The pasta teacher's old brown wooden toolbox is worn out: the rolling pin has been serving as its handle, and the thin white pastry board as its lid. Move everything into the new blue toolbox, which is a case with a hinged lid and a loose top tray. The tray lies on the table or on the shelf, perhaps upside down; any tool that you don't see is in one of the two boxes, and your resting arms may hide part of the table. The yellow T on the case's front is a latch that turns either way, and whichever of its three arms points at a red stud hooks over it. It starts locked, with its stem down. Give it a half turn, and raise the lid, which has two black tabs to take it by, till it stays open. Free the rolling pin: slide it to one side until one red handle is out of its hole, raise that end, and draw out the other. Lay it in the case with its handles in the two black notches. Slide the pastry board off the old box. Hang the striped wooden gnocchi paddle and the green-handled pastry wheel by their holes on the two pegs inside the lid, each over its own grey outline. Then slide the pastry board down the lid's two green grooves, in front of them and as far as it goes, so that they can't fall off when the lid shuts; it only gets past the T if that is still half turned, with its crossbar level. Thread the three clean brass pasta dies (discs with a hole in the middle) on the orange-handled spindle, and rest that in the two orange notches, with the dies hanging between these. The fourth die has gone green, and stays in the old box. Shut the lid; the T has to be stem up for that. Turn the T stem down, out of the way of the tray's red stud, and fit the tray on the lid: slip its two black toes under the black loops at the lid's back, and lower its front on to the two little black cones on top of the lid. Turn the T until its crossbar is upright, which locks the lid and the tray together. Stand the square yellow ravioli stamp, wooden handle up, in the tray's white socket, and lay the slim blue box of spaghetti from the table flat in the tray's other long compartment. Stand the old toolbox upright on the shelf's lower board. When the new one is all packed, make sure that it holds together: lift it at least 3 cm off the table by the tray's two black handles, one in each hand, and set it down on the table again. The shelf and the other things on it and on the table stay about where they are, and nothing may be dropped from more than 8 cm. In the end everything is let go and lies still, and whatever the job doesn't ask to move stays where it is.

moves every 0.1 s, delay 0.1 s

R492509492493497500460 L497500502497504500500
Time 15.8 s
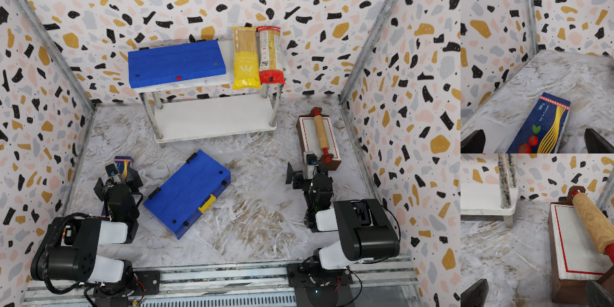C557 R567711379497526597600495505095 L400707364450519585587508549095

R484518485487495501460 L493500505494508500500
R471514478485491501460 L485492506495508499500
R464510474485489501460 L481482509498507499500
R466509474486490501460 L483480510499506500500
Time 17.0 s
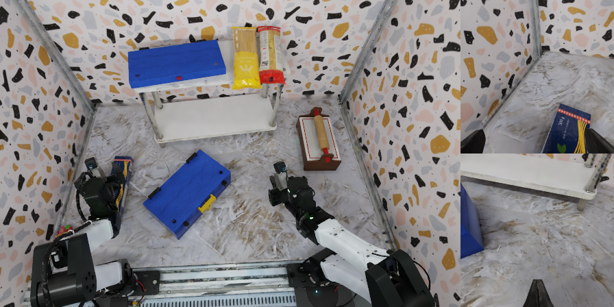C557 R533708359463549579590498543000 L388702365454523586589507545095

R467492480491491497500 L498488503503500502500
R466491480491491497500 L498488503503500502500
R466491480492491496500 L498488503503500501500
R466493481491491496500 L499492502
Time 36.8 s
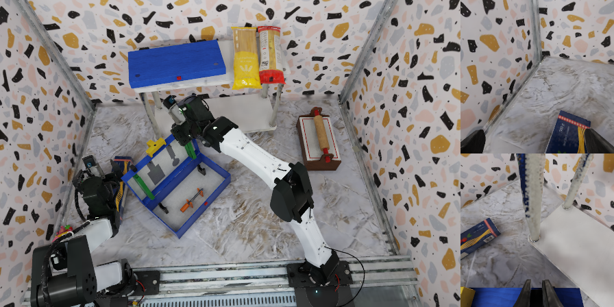C557 R454678392439560552564499577012 L388699366454520586589507545095

R496501503
R496501503
R496501503
R496501503
R496501503
R497501502
R497501502
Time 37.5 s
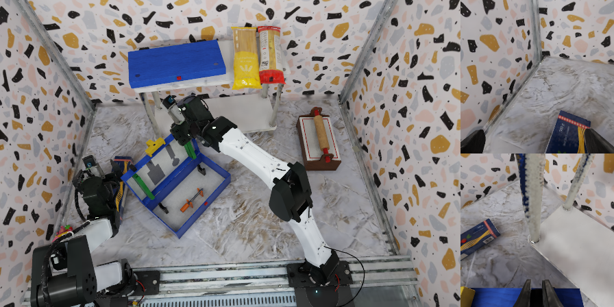C557 R454678393439560552564499577012 L388699366454520586589507545095

R498500501
R498500501
R498500501
hold
hold
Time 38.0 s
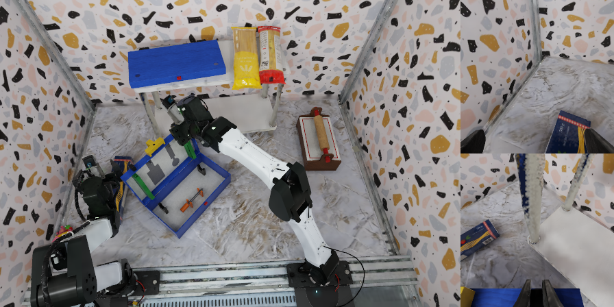C557 R453678393439559553565499576012 L388699366454520586589507545095

hold
hold
R502498497498499499540
R504496495497499497540
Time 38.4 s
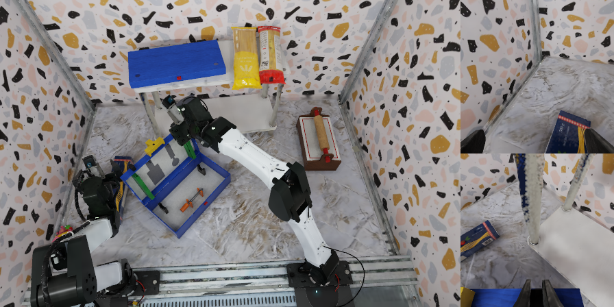C557 R453678394438558553565500576028 L388699366454520586589507545095

R507488493497498496527
R510481491498498495500
R516475489500500497500
R522474487501501497500
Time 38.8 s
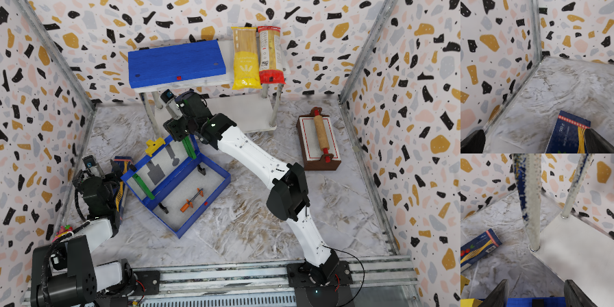C557 R452672394437556554566502575054 L388699366454520586589507545095

R536482484501505498500
R549476482504508500500
R550469484506509501500
R548464488508509503500
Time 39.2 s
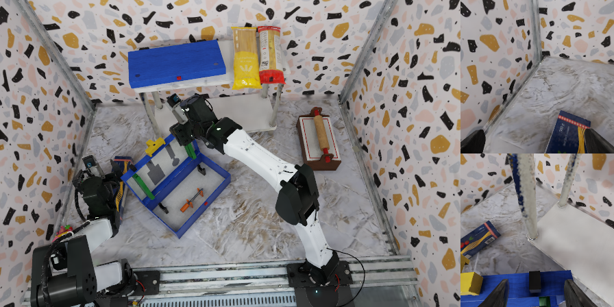C557 R461673389441559556570502571054 L388699366454520586589507545095

R551472493507510502500
R558487492504511500500
R548490494503509498500
R547490494503508498500
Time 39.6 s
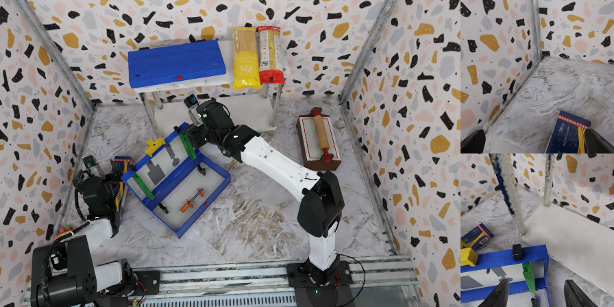C557 R471670388445555563576503565054 L388699366454520586589507545095

R548489492503508499500
R557494489502509498500
R547491492502507498500
R546490493503507498500
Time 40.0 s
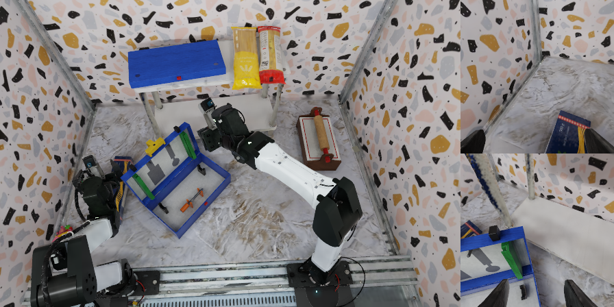C557 R485671386450554568582503557054 L388699366454520586589507545095

R547494493502507497500
R556501491501509496500
R546497493501507496500
R545496493501506496500
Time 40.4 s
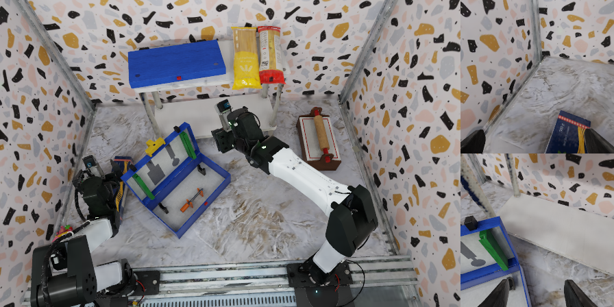C557 R495672386455554571586504551054 L388699366454520586589507545095

R546498493501506496500
R555504492500507496500
R558505493499508495500
R556504493499507495500
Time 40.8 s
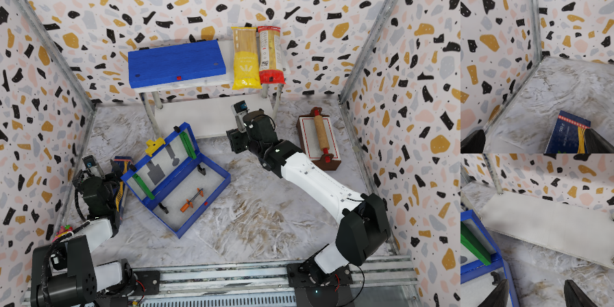C557 R507674387462554575590504543054 L388699366454520586589507545095

R553505493499506495500
R538504491499503495500
R537505492499503495500
R539506493498502495500
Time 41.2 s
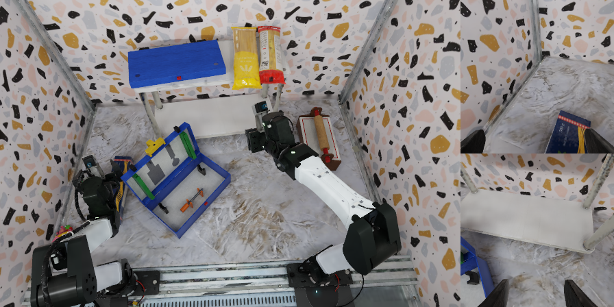C557 R522676389471555579594504533054 L388699366454520586589507545095

R547509493497503494500
R538505492498502494500
R535506491498501494500
R536508491497500494500
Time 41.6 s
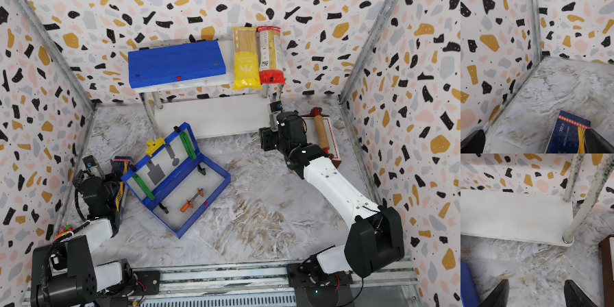C557 R533679391477556580597503525054 L388699366454520586589507545095

R544511493496502493500
R536507492496501494500
R532508492496500494500
R534511492494499494500
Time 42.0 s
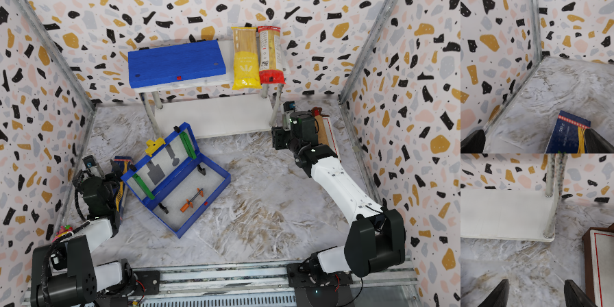C557 R545681394484558580598502518054 L388699366454520586589507545095

R541516493492500494500
R533515491493500494500
R529520492490499494500
R530524493489499494500
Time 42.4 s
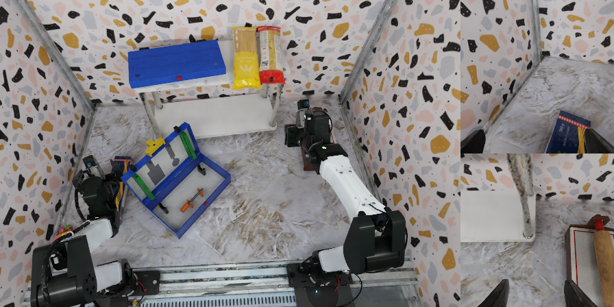C557 R556682396490559580599501512054 L388699366454520586589507545095

R538527495487500494500
R532519493489499495500
R529514494490498496500
R529512495489498496500
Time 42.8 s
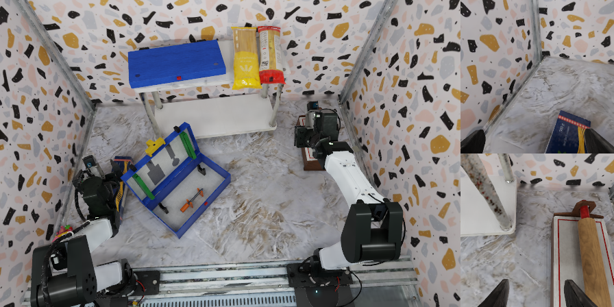C557 R567690398495565576600500506054 L388699366454520586589507545095

R535517497488499497500
R528515494489499497500
R526517492487498498500
R525515494487497498500
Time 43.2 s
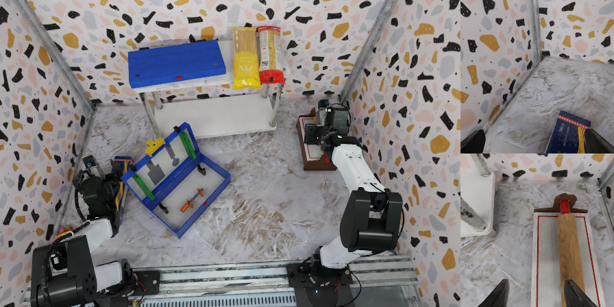C557 R577694401500570571600500501054 L388699366454520586589507545095

R528514496487498498500
R523513491488498498500
R516513490489497499500
R511511492490495499500
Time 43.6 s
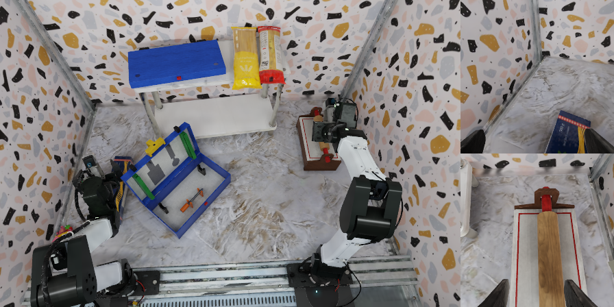C557 R585697405502574567600499497054 L388699366454520586589507545095

R511511494491496500500
R511511493491496500500
R507508490492496500500
R503507490493495499500
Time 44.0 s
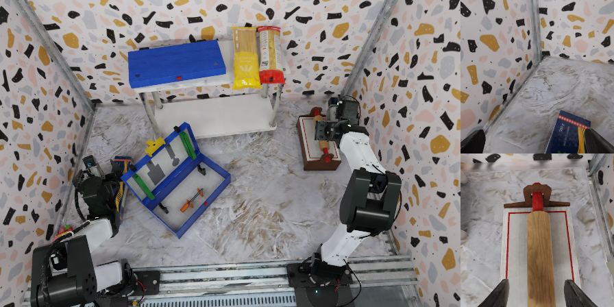C557 R589701407503577564600500496054 L388699366454520586589507545095

R501507491494495499500
R500508492494495499500
R501508494495495499500
R501506495496495499500
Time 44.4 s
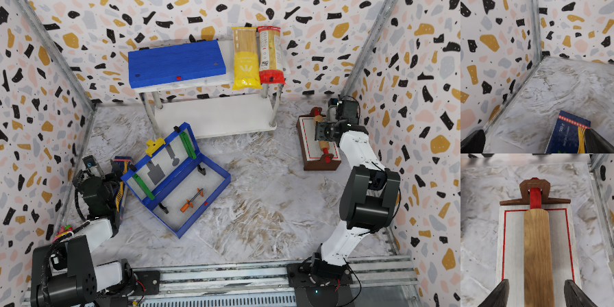C557 R589704407503578562600500496054 L388699366454520586589507545095

R501502494496495499500
R500499493497495499500
R500498492497495499500
R500498491497495499500
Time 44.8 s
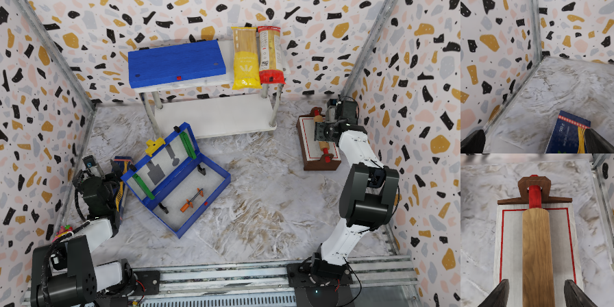C557 R589705408503578562600500496055 L388699366454520586589507545095

R500498491496495499500
R500499490496495499500
R500499490496496499500
R500501491496497499500
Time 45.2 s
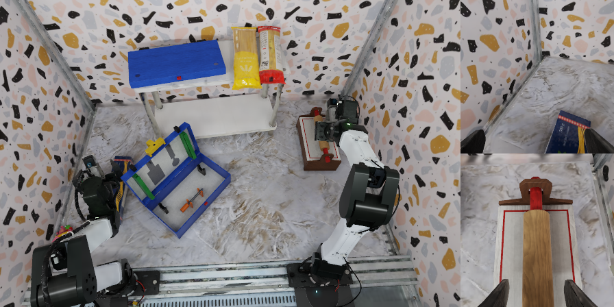C557 R589704408502579562600499498055 L388699366454520586589507545095

R499499493497498500500
R499497496
R500496498
R500496499
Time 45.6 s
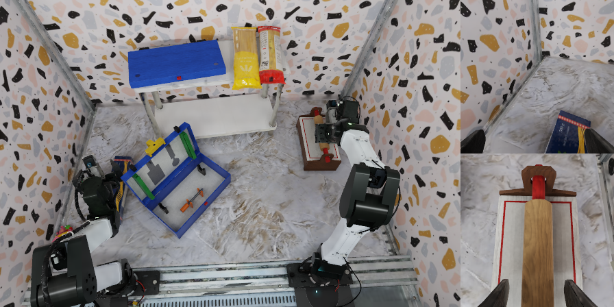C557 R589705406501581559600499500055 L388699366454520586589507545095

R500496500
R500495501
R500495501
R500496501
R500497501
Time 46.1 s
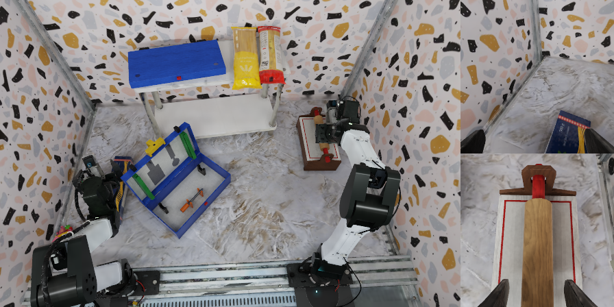C557 R589705406501581559600499501055 L388699366454520586589507545095

hold
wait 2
R501504506502500500500
R502508510
R502510511
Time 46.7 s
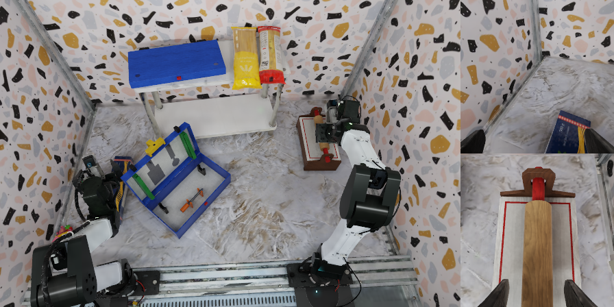C557 R589704406501580560600499501055 L388699366454520586589507545095

R501515510
R501519509
R501523509
R500522507
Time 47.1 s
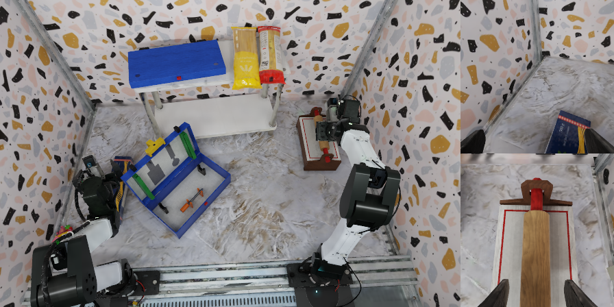C557 R590704409501578562600498500055 L388699366454520586589507545095

R500521507
R499521507
R499523507
R499522506497500501500
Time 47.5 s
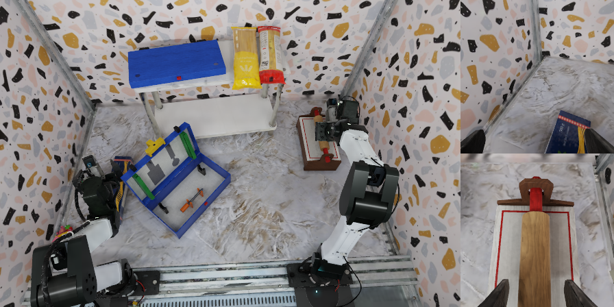C557 R590706410501578562600498500055 L388699366454520586589507545095

R499520504497501501500
R499517503497501501500
R499516503497501501500
R500516503497501501500
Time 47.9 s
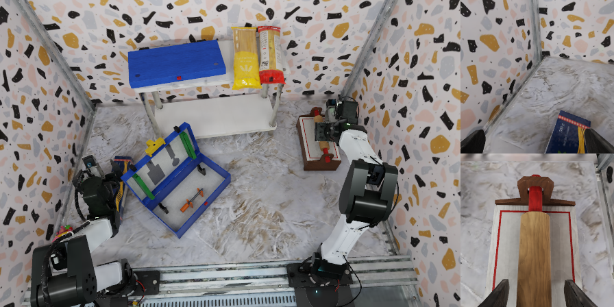C557 R590707410501578562600498500055 L388699366454520586589507545095

R500516502497501501500
R500515501
R500509500
R500503500
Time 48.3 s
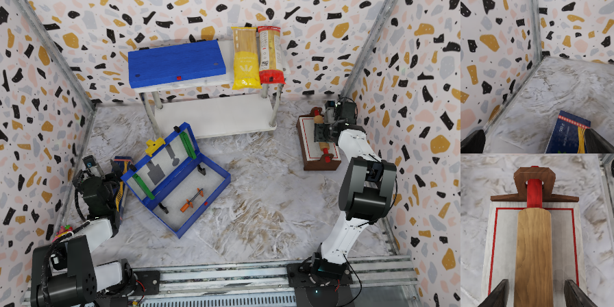C557 R590710411501580560600499500055 L388699366454520586589507545095

hold
R500501500500500499460
R500501500500500499460
R500501499499500499463
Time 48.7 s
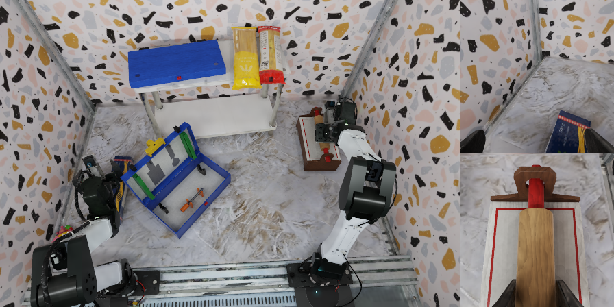C557 R590711411500580560600500500035 L388699366454520586589507545095

R502501499499500499467
R502501498499500499467
R501502498499500499467
R501500500
R501498502
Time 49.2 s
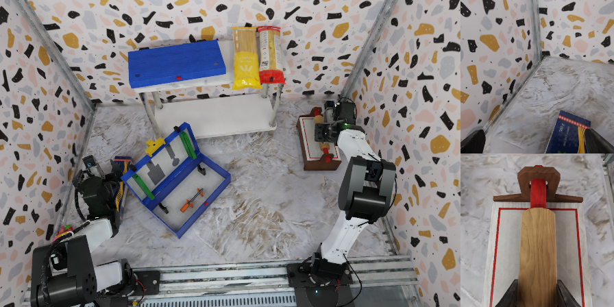C557 R590711411500580560600500500034 L388699366454520586589507545095

R501498506
R500498510
R500498511
R500498507
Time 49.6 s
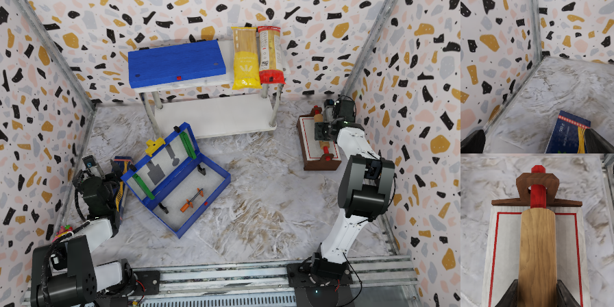C557 R590711414501580560600499500034 L388699366454520586589507545095

R500498506
R500498507
R500498509
R500498509
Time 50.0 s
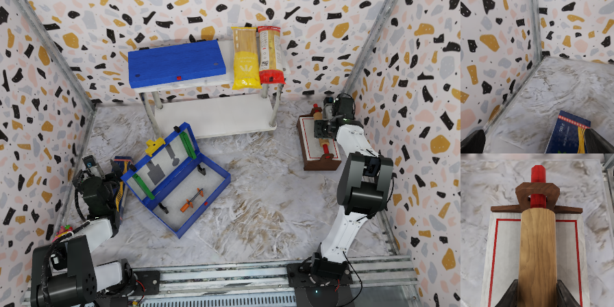C557 R590711416501580560600499500034 L388699366454520586589507545095

R500498506
R500498503
R499498501
R499498501
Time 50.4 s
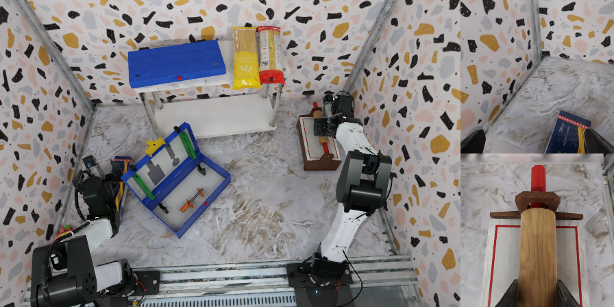C557 R590711417501580560600498500034 L388699366454520586589507545095

R499498501
R499498501
R499498501
R500498501
hold
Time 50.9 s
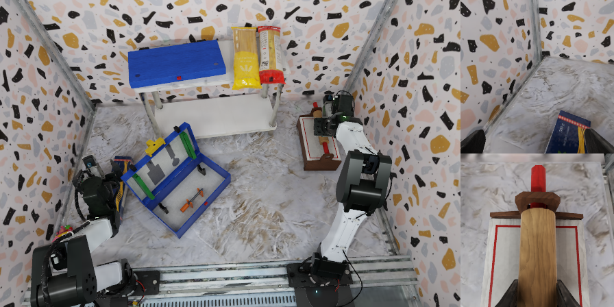C557 R590710417501581559600499500034 L388699366454520586589507545095

hold
hold
R499497497494500500490
R498496493487500501490
R498492487482500501490
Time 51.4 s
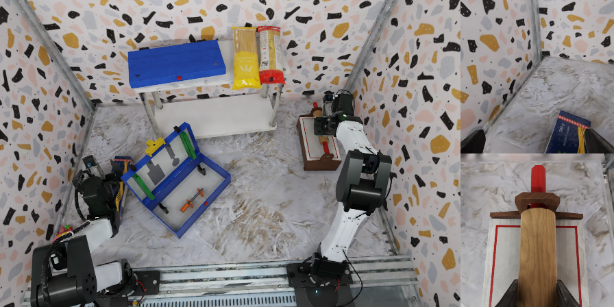C557 R590710418501582557600499500034 L388699366454520586589507545095

R496492478480500501490
R497491470485500500490
R497490466492499500490
R497488461495499500490
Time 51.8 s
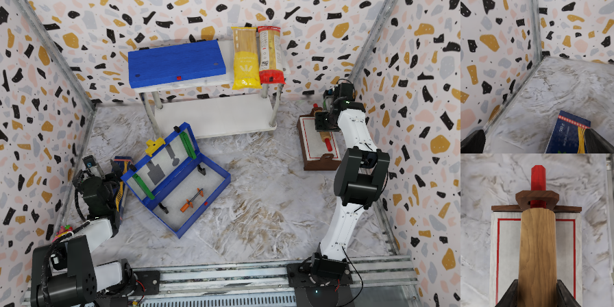C557 R590707415501589545600499500034 L388699366454520586589507545095

R496483453494499500490
R495473459496497500490
R494465468498495500490
R482470476501486499490
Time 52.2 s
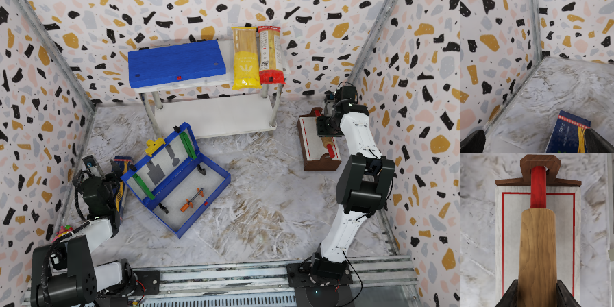C557 R589703406502591541600498499034 L388699366454520586589507545095

R469475480503478499490
R457483482504472499490
R448492481503469500490
R446497481503468501490
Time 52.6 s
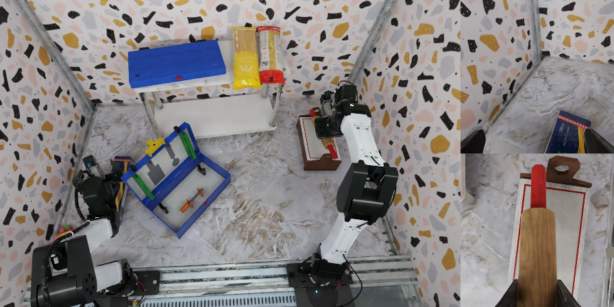C557 R580698400496591541598495518034 L388699366454520586589507545095

R448498482504468501490
R450496483505469501490
R450494483506468501490
R449494483507468502490
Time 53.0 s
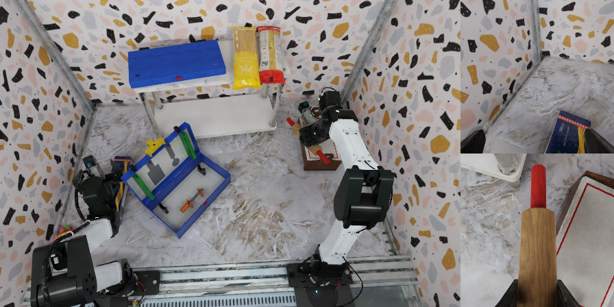C557 R568700395487591538591496542034 L388699366454520586589507545095

R449494482507468502490
R449495482507469502490
R449495482507469503490
R464494486506477503490
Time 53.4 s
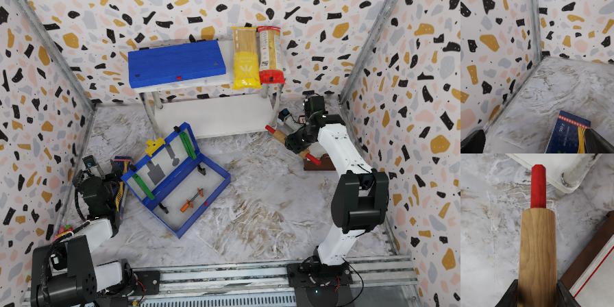C557 R551702390475590535573493568034 L388699366454520586589507545095

R465494485506477503490
R462494483506475503490
R469493485506480504490
R462494482505477504490
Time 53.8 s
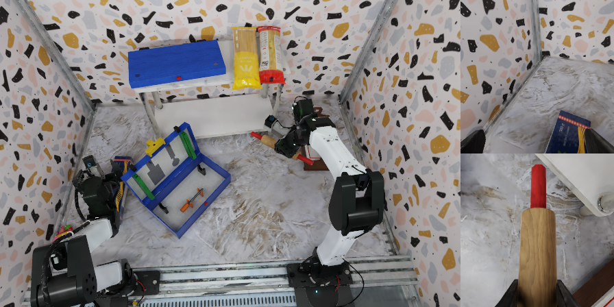C557 R543703388470590533561492579034 L388699366454520586589507545095

R460494482506476505490
R468494484505480504490
R463496481505477505490
R461497480505476505490
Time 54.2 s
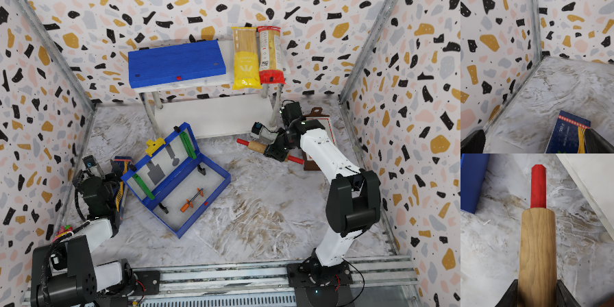C557 R532703384463588529543489589034 L388699366454520586589507545095

R469497483504480505490
R464498481504478505490
R461500480504476505490
R469501483503480505490
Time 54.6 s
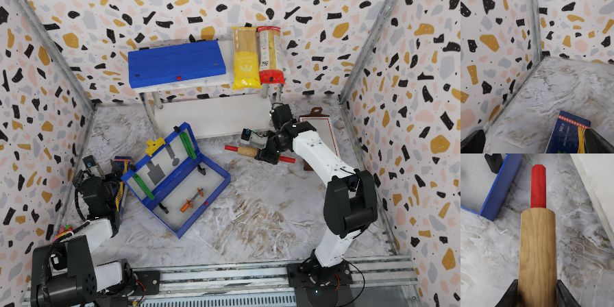C557 R523703380457586525527485595034 L388699366454520586589507545095

R464503481502477505490
R462506481502476505490
R469506484501480505490
R463503483503478506490
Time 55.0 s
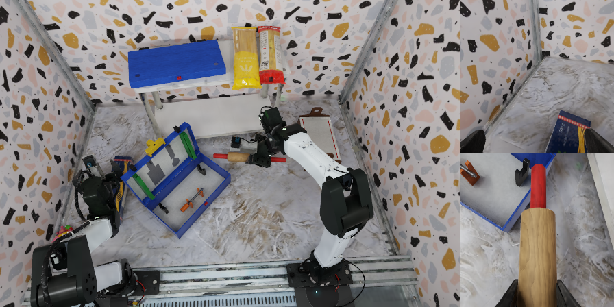C557 R513705375452586518508484598034 L388699366454520586589507545095

R460499483504476507490
R467498487504480506490
R462499484503477507490
R461499483504476507490
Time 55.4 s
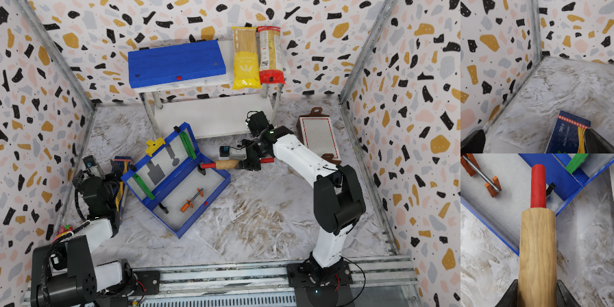C557 R504706372447584512491480598034 L388699366454520586589507545095

R468498486503480507490
R464499482503478507490
R462499481503476508490
R468498484502480507490
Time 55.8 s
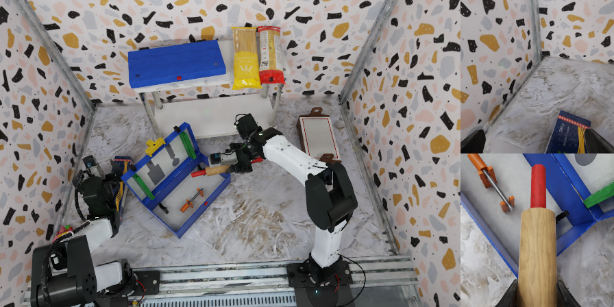C557 R495707369444583506476477594034 L388699366454520586589507545095

R464500480502477508490
R462500479502476508490
R470499482501480507490
R467500479501478507490
